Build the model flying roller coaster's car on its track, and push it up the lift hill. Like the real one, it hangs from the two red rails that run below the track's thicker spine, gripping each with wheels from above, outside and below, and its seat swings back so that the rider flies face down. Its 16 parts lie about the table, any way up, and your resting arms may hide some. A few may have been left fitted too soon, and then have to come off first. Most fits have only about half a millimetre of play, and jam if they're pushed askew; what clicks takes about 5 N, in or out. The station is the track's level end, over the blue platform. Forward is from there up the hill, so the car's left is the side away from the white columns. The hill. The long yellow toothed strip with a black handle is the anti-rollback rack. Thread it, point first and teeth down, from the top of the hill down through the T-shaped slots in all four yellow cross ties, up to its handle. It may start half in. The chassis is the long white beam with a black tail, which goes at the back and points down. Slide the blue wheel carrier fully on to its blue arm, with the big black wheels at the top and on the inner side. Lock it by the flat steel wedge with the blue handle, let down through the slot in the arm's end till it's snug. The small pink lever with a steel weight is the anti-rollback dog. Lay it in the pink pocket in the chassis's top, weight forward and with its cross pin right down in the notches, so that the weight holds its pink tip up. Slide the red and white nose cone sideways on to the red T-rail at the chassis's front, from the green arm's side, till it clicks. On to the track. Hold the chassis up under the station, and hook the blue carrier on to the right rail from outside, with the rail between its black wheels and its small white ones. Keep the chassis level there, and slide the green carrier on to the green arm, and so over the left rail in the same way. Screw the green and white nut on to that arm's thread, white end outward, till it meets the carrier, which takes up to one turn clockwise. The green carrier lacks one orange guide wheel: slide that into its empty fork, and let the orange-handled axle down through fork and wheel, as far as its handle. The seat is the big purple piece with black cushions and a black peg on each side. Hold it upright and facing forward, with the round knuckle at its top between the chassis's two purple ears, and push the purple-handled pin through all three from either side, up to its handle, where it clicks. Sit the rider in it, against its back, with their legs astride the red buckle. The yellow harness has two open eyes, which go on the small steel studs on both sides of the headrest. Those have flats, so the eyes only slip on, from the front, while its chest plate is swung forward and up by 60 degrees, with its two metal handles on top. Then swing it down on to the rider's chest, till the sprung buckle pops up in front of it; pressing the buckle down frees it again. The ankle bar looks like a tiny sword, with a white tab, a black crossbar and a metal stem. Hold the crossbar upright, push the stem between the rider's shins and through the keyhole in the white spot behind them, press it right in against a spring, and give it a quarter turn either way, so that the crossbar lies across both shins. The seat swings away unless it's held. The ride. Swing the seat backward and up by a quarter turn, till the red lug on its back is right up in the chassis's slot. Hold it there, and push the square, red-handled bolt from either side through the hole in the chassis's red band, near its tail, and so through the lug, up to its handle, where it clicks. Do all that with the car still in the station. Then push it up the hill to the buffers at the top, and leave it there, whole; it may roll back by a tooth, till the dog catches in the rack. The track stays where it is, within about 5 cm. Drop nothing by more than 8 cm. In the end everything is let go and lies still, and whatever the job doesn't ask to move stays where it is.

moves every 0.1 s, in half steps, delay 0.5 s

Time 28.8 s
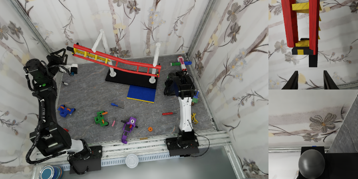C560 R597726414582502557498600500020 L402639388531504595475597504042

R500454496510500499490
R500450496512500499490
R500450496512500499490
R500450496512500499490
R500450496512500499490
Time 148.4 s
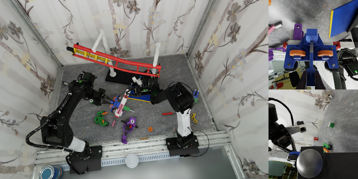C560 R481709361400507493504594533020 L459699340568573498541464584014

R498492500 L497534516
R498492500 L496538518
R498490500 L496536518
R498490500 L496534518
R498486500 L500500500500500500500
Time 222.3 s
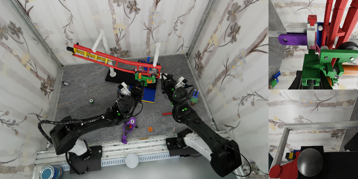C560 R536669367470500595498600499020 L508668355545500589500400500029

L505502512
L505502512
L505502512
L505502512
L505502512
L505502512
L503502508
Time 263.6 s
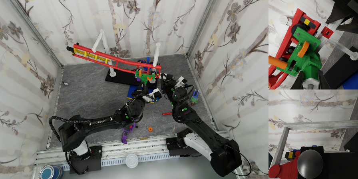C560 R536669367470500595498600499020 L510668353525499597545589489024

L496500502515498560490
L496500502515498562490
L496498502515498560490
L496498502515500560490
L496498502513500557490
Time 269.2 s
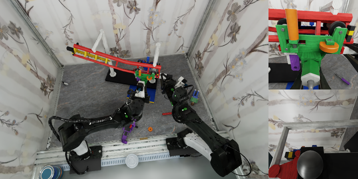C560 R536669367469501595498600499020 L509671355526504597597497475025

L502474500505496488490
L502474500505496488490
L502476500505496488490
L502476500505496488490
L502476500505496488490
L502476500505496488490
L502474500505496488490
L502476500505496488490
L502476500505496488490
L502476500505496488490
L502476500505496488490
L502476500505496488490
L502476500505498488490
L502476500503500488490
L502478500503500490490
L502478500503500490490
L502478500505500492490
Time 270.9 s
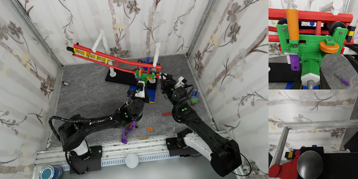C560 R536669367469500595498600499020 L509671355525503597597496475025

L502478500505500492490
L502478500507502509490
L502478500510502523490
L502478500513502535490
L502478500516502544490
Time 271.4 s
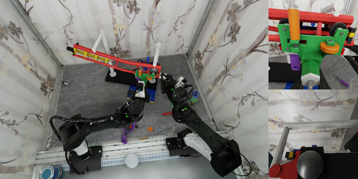C560 R536668367469500595498600499020 L509671355524503597597494476025

L504478500516502548490
L504478498518504550490
L506480499518504552490
L506480499518506552490
L508480499518506552490
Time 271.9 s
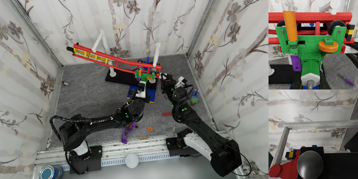C560 R536668367469500595498600499020 L508671355523503597597508477025

L508480499518506552490
L510480497518508552490
L510482497516508552490
L512482497516510552490
L514482495516510552490
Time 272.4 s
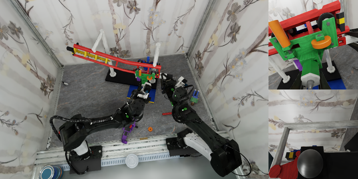C560 R536668367470500595498600499020 L508671355522502598591536479025

L514484495515510554490
L514484495515510554490
L516484495515512554490
L516484495515512554490
L517486493515512554490
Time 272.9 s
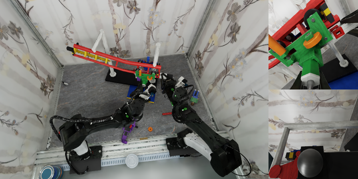C560 R536668367470500595498600499020 L507671355520502598573566484025

L517488493515512554490
L519488494513512553490
L519490494513514555490
L519490494513514555490
L500500500500500500490
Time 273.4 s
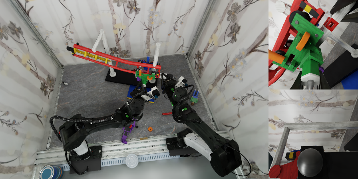C560 R536668367470500595499600500020 L506670356519501598548587490025

L500500500500500500490
hold
hold
hold
R498502500500500502514 L502500500500502500517
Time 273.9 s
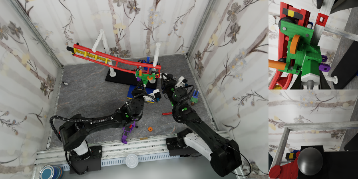C560 R536668367471500596499600500020 L506670356519501598525597495025

R500502500500500502514 L502500500500502500517
R500502500500500500511 L504500500500502500514
R498510500 L508500499
R500514500497500494500 L510500499500506500500
R500514500497500494500 L510502499500508500500
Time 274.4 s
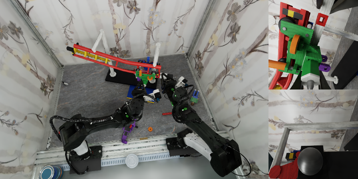C560 R536668367470500596498600499021 L506670356518501598527596495027

R503514484497500494500 L508502477500508500500
R509514469497500494500 L504502454500508502500
R512518455497500492500 L498504436498508502500
R512522451497500492500 L493504421498508502500
R514522451497502492500 L499518420490520503500
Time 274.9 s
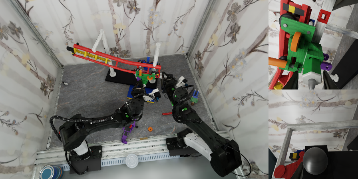C560 R536667367470498596495600501032 L505669356516500599527596495041

R516522453495502492500 L507540424477530506500
R513528471493504489500 L514562427469540513500
R507558495483506482500 L520578428462546517500
R499578512476506480500 L526592428460552521500
R497578514476504478500 L529600426458554522500
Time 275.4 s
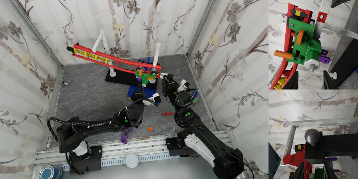C560 R538665359469495595493600503032 L505668346517500598529596495041

R499574514478504480500 L528602428456556522500
R497570512480502480500 L529600426456556520500
R497568512482502480500 L525596426456556520500
R497568512482502480500 L523596426456556520500
R497566512482502480500 L520594428454556520500
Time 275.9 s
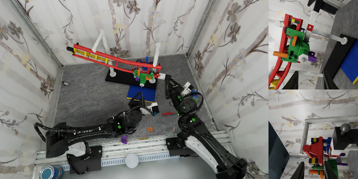C560 R540659353470488594489599509032 L506674336535515592524594475041

R497566512481502482500 L516592427454556520500
R497566512481504482500 L512592433454556520500
R497566512481504482500 L508588434454556520500
R486546501487504465500 L508588434454556520500
R473526490492506449500 L508586430454558522500
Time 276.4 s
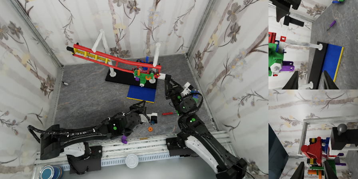C560 R540660353470488595489599509032 L511685326557537574506587452041

R465508483498508436500 L510588431454558522500
R471492483502514430500 L510586433454558522500
R481498490503518424500 L512576435454558520500
R480510494503522420500 L512564437454558516500
R480516500503522416500 L510560437455560514500
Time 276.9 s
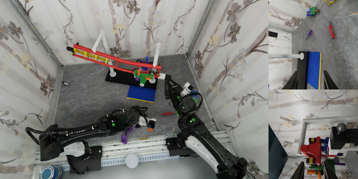C560 R537660352468490594494599508032 L513696320569555548487574435041

R478518500504522414500 L506560436453560514500
R478518504506522414500 L501560438450558516500
R478518504506522414500 L497558438448558516500
R475520506508520414500 L495556437449558514500
R475520506508518414500 L489554439447556513500
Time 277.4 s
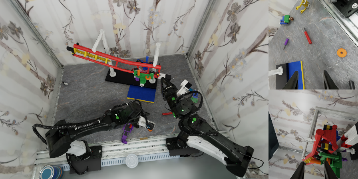C560 R530650347467489594518597517032 L515707316570569520464558427041

R473522508508516414500 L487552439445556513500
R471520510509514416500 L483548442443554513500
R469522511509512416500 L481544444441552513500
R467524513511510419500 L477542444438550515500
R465524515511506419500 L475538446436548514500
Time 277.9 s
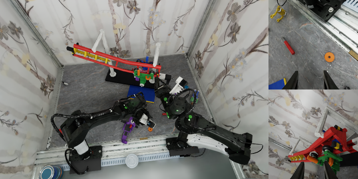C560 R523645345472494596555581521032 L519719314563576484439536430041

R462526517513504421500 L471534447434546514500
R460528519513500423500 L467514445443532511500
R462528517512498431500 L461494440451520508500
R467526515509496439500 L461474438459510506500
R469526515507494446500 L474468450466504503500
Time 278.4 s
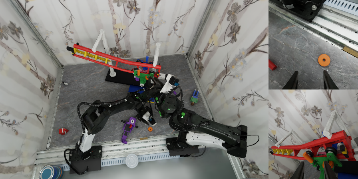C560 R516645347475497597582553523032 L522730315548575454419517444041

R473526514506494452500 L482472458470502501500
R475528516506494456500 L485474461472500502500
R475532516506494458500 L487474463472500502500
R475534516504494460500 L487474463472498502500
R477536514503494462500 L487474463472498502500
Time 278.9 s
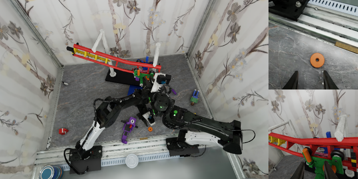C560 R511647349474497596593524526032 L519735313536570439411506454041

R481536512501496468500 L487476463472498502500
R485534509498498472500 L487476463472498502500
R487534509496500476500 L487476463472498502500
R489536507496500476500 L487476463472498502500
R489534507496500478500 L487476463472498502500
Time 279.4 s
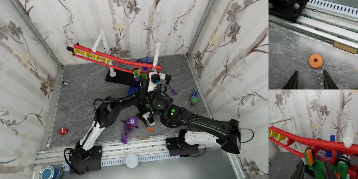C560 R508647351471496595595511530032 L519735313536570439411506454041

R491534507496500478500 L487478465474498502500
R491534507496500478500 L489482471478500502500
R491534507496500478500 L490488477482500502500
R491534507496500478500 L492490481486500501500
R491534507496500478500 L493492485488498501500
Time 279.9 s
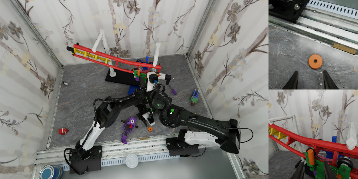C560 R507647351470495595595508531032 L519734312536569437411505454041

R491534507496500478500 L493494485488498501500
R491532507496500480500 L493494487488498501500
R493530505496500482500 L493494487490498503500
R493530505495500484500 L493494487490498503500
R495530506495500484500 L493494487490498503500
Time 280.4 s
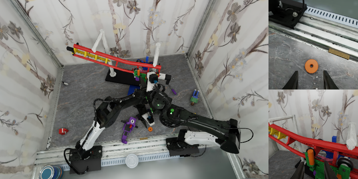C560 R507647351470496595595507531032 L518733310536565433411503454041

R495530506495500484500 L493496487490498503500
R493530505495500484500 L493494487490498503500
R495530506495500484500 L493496487490498503500
R495530506495500484500 L493496487490498503500
R495530506495500484500 L493494487490498503500
R495530506495500484500 L493494487490498503500
R495530506495500484500 L493494487490498503500
R495528506495500486500 L493494487490498503500
R496524504497500488500 L493494487490498503500
R496516502497500492500 L493496487490498501500
R498510502 L495498490492498501500
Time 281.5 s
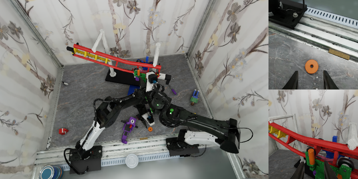C560 R506648351469496595595505531032 L518732310536565433411503454041

R498510500 L497500494
R500506500
hold
hold
R495502512 L504514496498502502500
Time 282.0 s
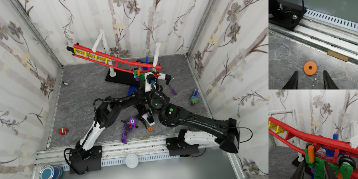C560 R506650352469499595595500531032 L518732308536563431411501454041

R488502521500504500500 L508528495498504502500
R488502519 L508530495
R486492521 L513536493500506500500
R490480521503504508500 L516532495502506498500
R492474521503504510500 L518528498504506496500
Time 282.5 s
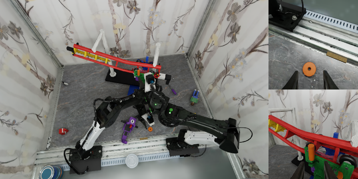C560 R506651352469500595595500531032 L518732308537562431411501454041

R490476519503504510500 L518526498505506494500
R492478517503502510500 L518522496505506494500
R492478517503502510500 L518522496507506495500
R495478512503500510500 L516520495505506494500
R495478512503500510500 L516516497505506494500
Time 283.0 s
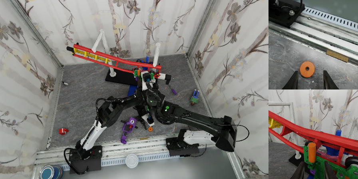C560 R503654357472503596596496528032 L517737308535561429411496454041

R495478514505500510500 L514514497505504494500
R492478517505500510500 L514512497505504494500
R493480511503500510500 L514510497505504494500
R495478506503500510500 L512510495504504496500
R498480502503500508500 L512510495504504496500
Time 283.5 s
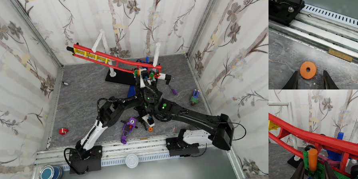C560 R502654359473504596596496527032 L518739308534562429411497454041

R498482502503500508500 L510510495
R498482502503500508500 L510510495
R500482502503500508500 L510510495
R500482502503500508500 L510508495
R500482502503500508500 L510508495
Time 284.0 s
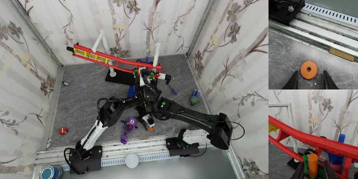C560 R502654361473503596596497527032 L518739308535562429411498454041

R500482502503500508500 L510510495
R500482502503500508500 L510508495
R500484502503502508500 L510508495
R498484500501502506500 L510510495
R500486500501502506500 L510508495
R500486500501502506500 L510508495
R500490500 L510508495
R500492500 L510508495
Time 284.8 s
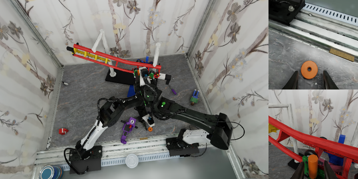C560 R502653362472502596596498528032 L518739308535562430411498454041

R500492500 L510510495
R500492500 L508508495
R500492500 L506508499
R500492500 L504508500
R500492500 L504508502
R498492500 L504508502
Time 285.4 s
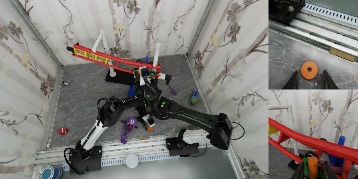C560 R501653362472502596596498528032 L519739308535562430411499455041

R500494500 L502508500
L504508500
L504508500
L502508500
R502500500500500500495 L502508500
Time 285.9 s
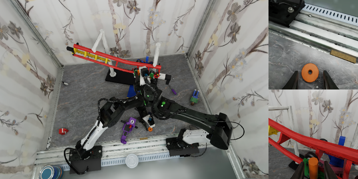C560 R501652362472501596596500528032 L519739307535562430410500456041

R502500500500500500495 L502508500
R502500500500500500495 L502508500
R500500498500500500495 L502508500
R500500498500500500495 L502506500
R500500498500500500495 L502506500
R502500500500500500495
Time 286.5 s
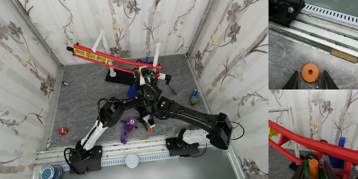C560 R501652362472501596596500528028 L519739307535562430410500456041

R502500500500500500495
R502500500500500500495
R500500498500500500495
R500500498500500500495
R502500500500500500495
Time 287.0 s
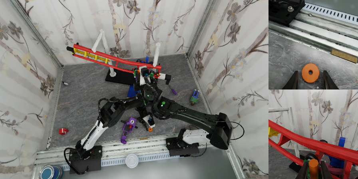C560 R501652362472501596596500528020 L520740307535562430410500456041

R502500500500500500495
R502500500500500500495
R500494498500500500508
R500488498
R500486498
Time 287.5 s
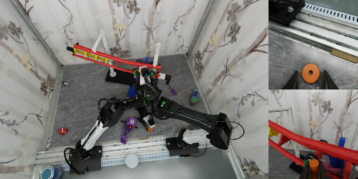C560 R501652362472501596596500528015 L520740307535562430410500456041

R502484500
R502488500
R502492500
R502492498
R502490500
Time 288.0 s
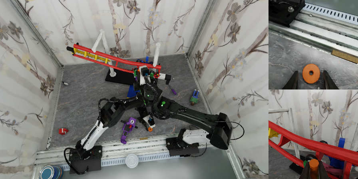C560 R501650362472500596596501528015 L520740307535562430410500456041

R502492500
R502490498
R500492498
R502494498499500494500
R502492500
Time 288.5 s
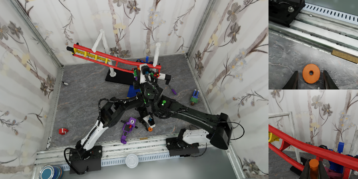C560 R501647362473499596596502527015 L520740307535562430410500456041

R502494500497500494500
R502494500497500494500
R500500498497500494500
R500508498497500494500
R500512500497500494500
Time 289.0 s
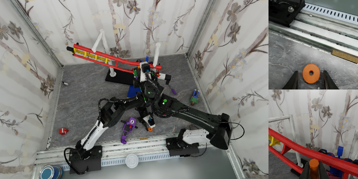C560 R501643362473499596596502527015 L520740307535562430410500456041

R500510500
R500508500
R500508500
R502508500
R500508500
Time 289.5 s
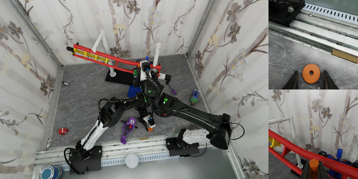C560 R501642362473499596596502528015 L520740307535562430410500456041

R500508500
R500508500
R500508500
R500508500
R502508500
R502506500
R500504500
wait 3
R527500484498500496490 L500500500500500500494
R553500469495500492490 L500498498498500500494
R566500460495500492494
